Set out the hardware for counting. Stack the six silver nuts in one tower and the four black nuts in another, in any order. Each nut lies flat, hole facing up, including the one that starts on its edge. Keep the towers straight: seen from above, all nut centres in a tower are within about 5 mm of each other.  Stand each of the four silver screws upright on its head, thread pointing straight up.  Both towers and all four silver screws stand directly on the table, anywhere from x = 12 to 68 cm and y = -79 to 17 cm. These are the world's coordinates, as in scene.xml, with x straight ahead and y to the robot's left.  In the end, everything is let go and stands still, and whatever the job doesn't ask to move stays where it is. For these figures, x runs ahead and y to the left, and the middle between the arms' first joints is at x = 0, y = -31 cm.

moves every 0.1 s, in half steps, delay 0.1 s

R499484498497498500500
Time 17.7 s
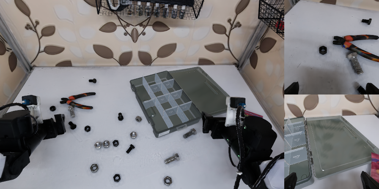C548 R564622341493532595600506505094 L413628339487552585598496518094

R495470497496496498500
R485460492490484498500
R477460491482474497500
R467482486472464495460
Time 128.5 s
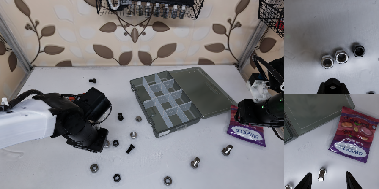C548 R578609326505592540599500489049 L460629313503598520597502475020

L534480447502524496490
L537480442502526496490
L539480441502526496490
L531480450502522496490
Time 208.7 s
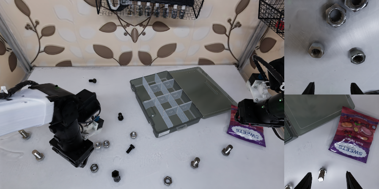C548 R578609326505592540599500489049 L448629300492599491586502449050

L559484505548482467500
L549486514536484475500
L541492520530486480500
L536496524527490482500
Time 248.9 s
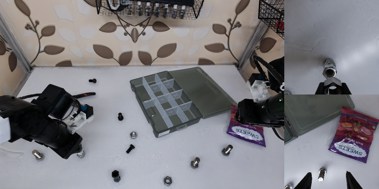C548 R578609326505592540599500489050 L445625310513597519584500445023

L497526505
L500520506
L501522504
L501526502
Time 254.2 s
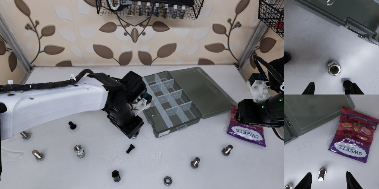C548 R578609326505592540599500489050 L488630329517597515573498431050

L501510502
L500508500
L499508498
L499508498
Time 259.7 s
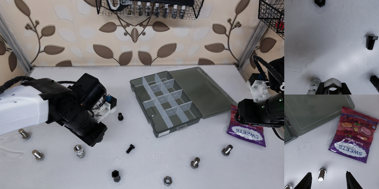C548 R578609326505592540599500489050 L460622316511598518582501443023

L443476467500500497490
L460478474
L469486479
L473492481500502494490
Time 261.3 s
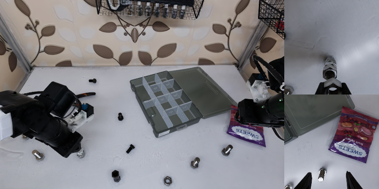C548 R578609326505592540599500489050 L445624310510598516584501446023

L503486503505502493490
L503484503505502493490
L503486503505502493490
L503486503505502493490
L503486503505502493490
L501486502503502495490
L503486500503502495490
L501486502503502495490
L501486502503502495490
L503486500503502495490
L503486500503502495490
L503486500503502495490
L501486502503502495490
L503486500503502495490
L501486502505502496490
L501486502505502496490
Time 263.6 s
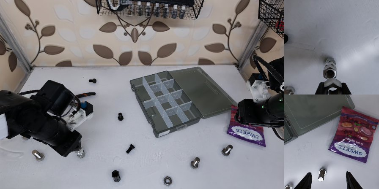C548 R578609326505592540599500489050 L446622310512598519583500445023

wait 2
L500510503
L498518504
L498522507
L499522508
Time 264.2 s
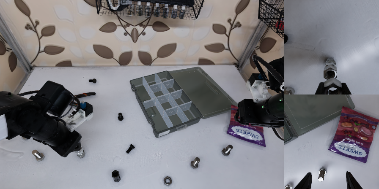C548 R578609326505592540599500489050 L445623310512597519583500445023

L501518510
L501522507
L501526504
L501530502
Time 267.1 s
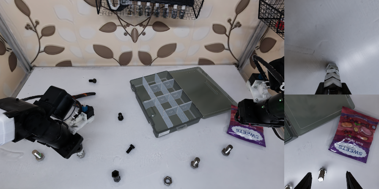C548 R578609326505592540599500489050 L445628311512597519583500445027

L500500500500500500520
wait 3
L502480499
L502460499
L529440491500504500500
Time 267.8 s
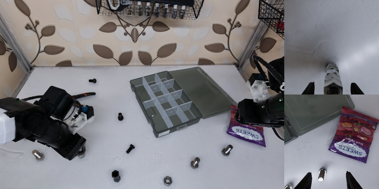C548 R578609326505592540599500489050 L445628311512598518583499445050

L559424486502508499500
L581438476503512500500
L583460469501508502500
L572482468500504503500
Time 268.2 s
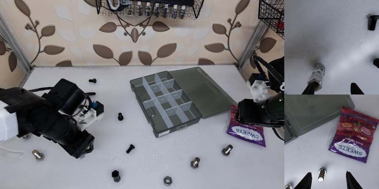C548 R578609326505592540599500489050 L455620309515597517578499438050

L570490475500502503500
L575494481500502503500
L578492484501502502500
L582492485504504502500
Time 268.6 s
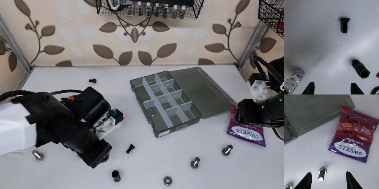C548 R578609326505592540599500489050 L468620303516598514574498432050

L582492485506504500500
L583492487507504499500
L585490489506504498500
L587490489506504498500
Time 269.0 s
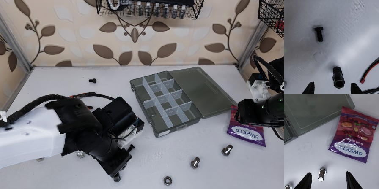C548 R578609326505592540599500489050 L481622298515598512569498427050

L589490490506504498500
L589492487506504498500
L589492485506504498500
L588494486506506498500
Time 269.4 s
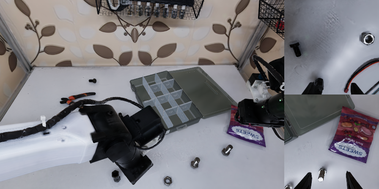C548 R578609326505592540599500489050 L495623294516598511564498423050

L586498484506506498500
L579502488506504500500
L568504490506504500500
L549500495
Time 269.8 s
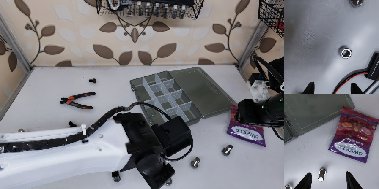C548 R578609326505592540599500489050 L508624291518598511559498419050

L531506500
L524510503
L525514505504498499500
L525512505
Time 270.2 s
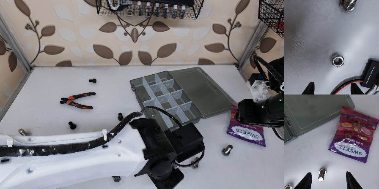C548 R578609326505592540599500489050 L512627289517598510558499419050

L527508504506500498500
L522500505507500496500
L521500506507498496500
L516502507506498498500
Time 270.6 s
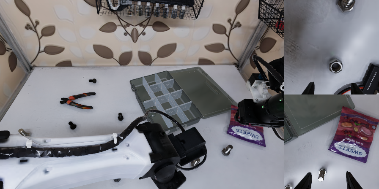C548 R578609326505592540599500489050 L514630289517598510558499418050

L514508507
L511510507
L510506505
L507500505
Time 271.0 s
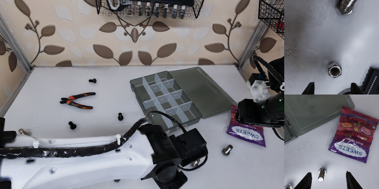C548 R578609326505592540599500489050 L515632289517598511557499418050

L505498503
L505498503
L504498502
L503498503
L503498503
L503498503
L503498503
L503498503
L504498502
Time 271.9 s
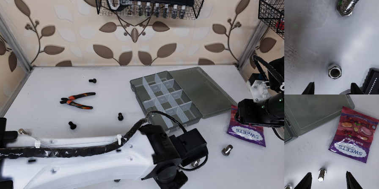C548 R578609326505592540599500489050 L516632290518598511558499418050

L504498502
L504498502
L503498503
L504496502
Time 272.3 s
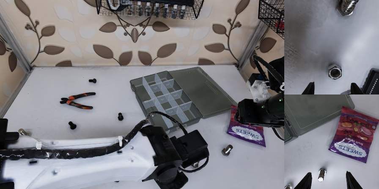C548 R578609326505592540599500489050 L516632290517598512558500419050

L504496502
L504496502
L504496502
L504496502
L504496502
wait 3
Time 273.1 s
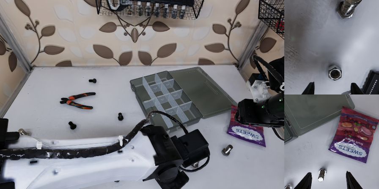C548 R578609326505592540599500489050 L516632290517598513558500419050

hold
L503512497
L506524495
L506524495
L503526497499502498500
L500524500
L497528500
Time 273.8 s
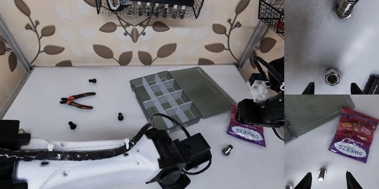C548 R578609326505592540599500489050 L518634289518598513558500419050

L493532498
L492534496
L492532496
L493530498
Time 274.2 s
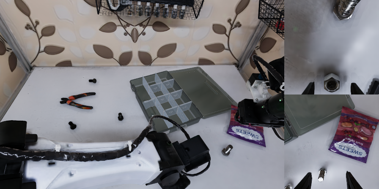C548 R578609326505592540599500489050 L518637290518597513558500419050

L493526498
L492522496
L490518498
L489514496
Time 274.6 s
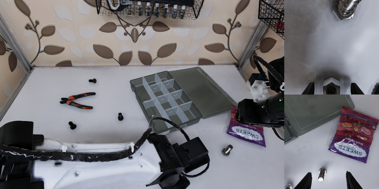C548 R578609326505592540599500489050 L518639290519597513558500419050

L489514496
L489514496
L489514496
L489514496
L489514496
L489514496
L489512496
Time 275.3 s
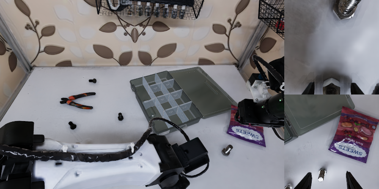C548 R578609326505592540599500489050 L518639290518597513558500419050

L493506498
hold
hold
hold
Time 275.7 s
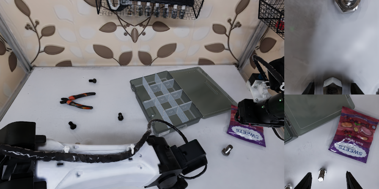C548 R578609326505592540599500489050 L517641289517598513558500418050

L502500499500502500460
L500500497500502500460
L500500497500502500479
L500500500500500500489
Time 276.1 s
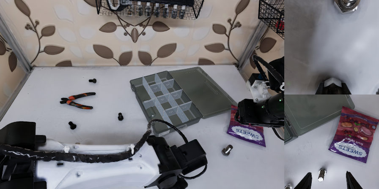C548 R578609326505592540599500489050 L517641289517598513558500418023

L500500500500500500489
L500500500500500500489
L500480500
L500460500
L480428507500498500490
L462396514500494497490
L443392519503492495490
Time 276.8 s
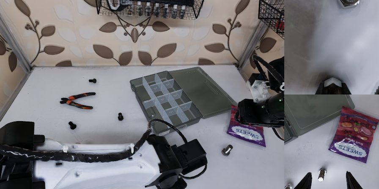C548 R578609326505592540599500489050 L515639289514598511558501418023

L430400528504488492490
L415428527502488496490
L406456522500488500490
L406466519498488501490
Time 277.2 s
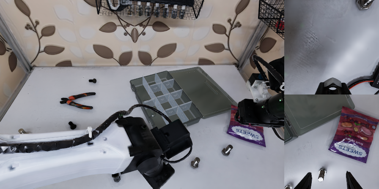C548 R578609326505592540599500489050 L505627293517598514563500422023

L411462518499488498490
L413456521502490496490
L413458521502490496490
L415462520502490496490
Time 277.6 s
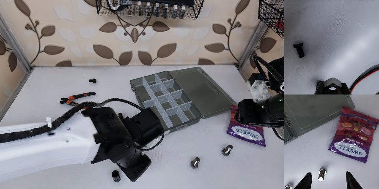C548 R578609326505592540599500489050 L490624297514598514569500428023

L415464520500490497490
L415466517500492497490
L414466516500492497490
L412466514502492499490
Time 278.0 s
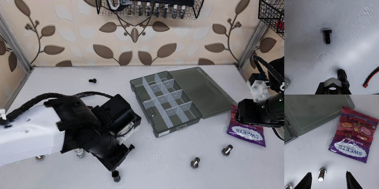C548 R578609326505592540599500489050 L476621302514598516575501434023

L412466514502492499490
L415468514502492499490
L415472514500492497490
L421478512499494498490
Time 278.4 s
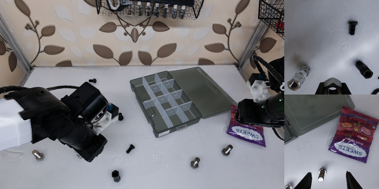C548 R578609326505592540599500489050 L462617306513598518580501440023

L430482507499496498490
L453484500
L465490499500502497490
L470494499
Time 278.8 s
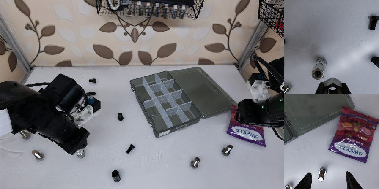C548 R578609326505592540599500489050 L452616309511598518583501444023

L472496500500500497490
L477494504
L483492504
L488490502505500496490
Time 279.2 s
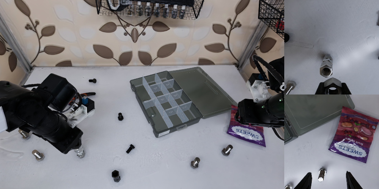C548 R578609326505592540599500489050 L447617309511598516583500445023

L496496501505500496490
L500498503506500495490
L500500506506500495490
L501498507506500495490
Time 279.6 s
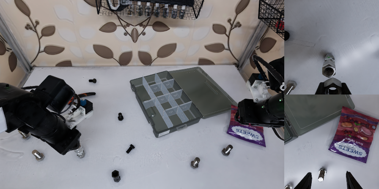C548 R578609326505592540599500489050 L446619309510598516584500445023

L504492507506500495490
L502490506506502495490
L503490503505502496490
L503490503505500496490
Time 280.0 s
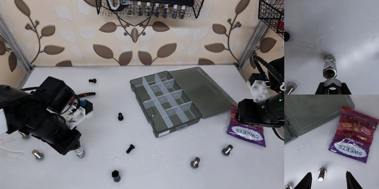C548 R578609326505592540599500489050 L445620310511598517583500445023

L503490503505500496490
L503490503505500496490
L501490502
L501490502
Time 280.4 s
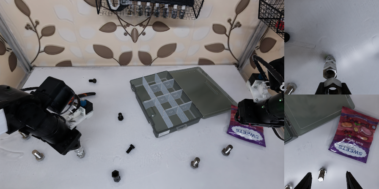C548 R578609326505592540599500489050 L446620310511598517583500445023

L501490502
L501488502
L501490502
L501490502
L501488502
L501488502
L501488502
L501488502
L501488502
L501490502
L501494502
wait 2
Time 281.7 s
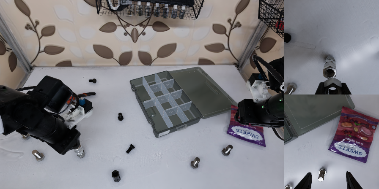C548 R578609326505592540599500489050 L446619310512598518583500445023

hold
L498508504
L497516505
L496522508
L497526505
L500520506
L501522504
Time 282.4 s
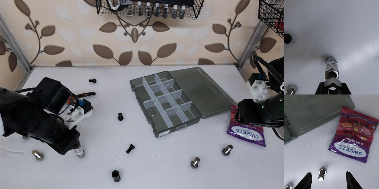C548 R578609326505592540599500489050 L445620311513597520584500445023

L500526503
L500532500
L500528500
L501520502
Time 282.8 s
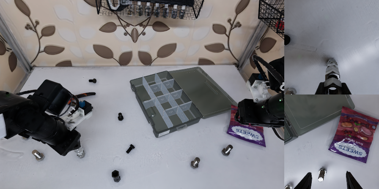C548 R578609326505592540599500489050 L445622311513597520583500445023

L501514502
L500514500
L499514498
L499514498
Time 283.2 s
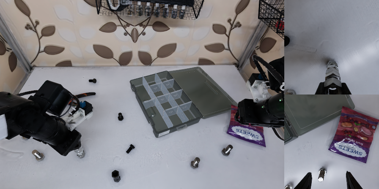C548 R578609326505592540599500489050 L445623311513597520583500445023

L500514497
L500514497
L500514497
L500514497
L500514497
L500512497
L500508497
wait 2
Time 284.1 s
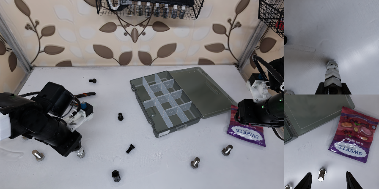C548 R578609326505592540599500489050 L445624311512597519583500445023

hold
hold
L500500500500500500529
L500500500500500500529
L500500500500500500520
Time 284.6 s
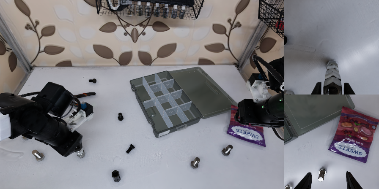C548 R578609326505592540599499489050 L445624311512597519583500445040

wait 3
L499480498
L499462498
L485436507502490499500
L473414518507482496500
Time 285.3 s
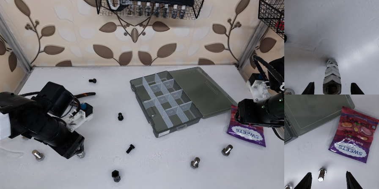C548 R578609326505592540599499489050 L445623311512598517583500445050

L453422524512470492500
L440440522515460493500
L434458522515456493500
L440466525515458493500
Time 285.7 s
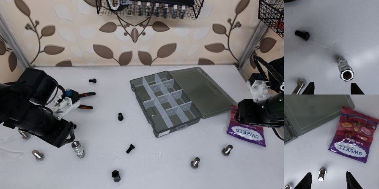C548 R578609326505592540599499489050 L438614315511596524591500458050

L456474519512468495500
L463478521513472497500
L466478521514474498500
L463478521517474499500
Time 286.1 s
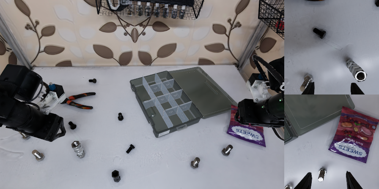C548 R578609326505592540599499489050 L431612317510595529596499473050

L469480519514478498500
L473480515513482500500
L476480515511484501500
L476482515513484502500
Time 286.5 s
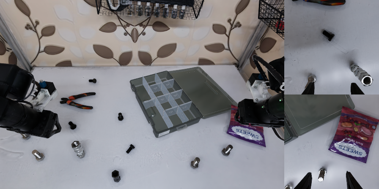C548 R578609326505592540599499489050 L427612319508594533598498482050

L475480516513484502500
L479482512513486502500
L479482512511486501500
L479482512511486501500
